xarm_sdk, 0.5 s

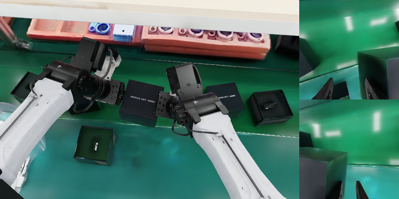R 381 -66 154, 42 26 -87, -3 -95 -30, 23. L 407 92 161, 36 -26 -90, -25 -95 18, 52. Camera 85 -41 769, 45 4 -89, 9 -100 0
right.set_servo_cartesian([380.9, -65.5, 154.1, -161.1, -23.3, -9.2])
right.set_gripper_position(206)
left.set_servo_cartesian([407.4, 92.0, 161.1, 168.9, -23.7, -10.0])
left.set_gripper_position(468)

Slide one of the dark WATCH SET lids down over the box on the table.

right.set_servo_cartesian([350.8, 7.7, 196.4, -148.8, -29.6, -8.5])
right.set_gripper_position(208)
left.set_servo_cartesian([347.5, 111.0, 185.6, 166.6, -25.3, -10.9])
left.set_gripper_position(471)
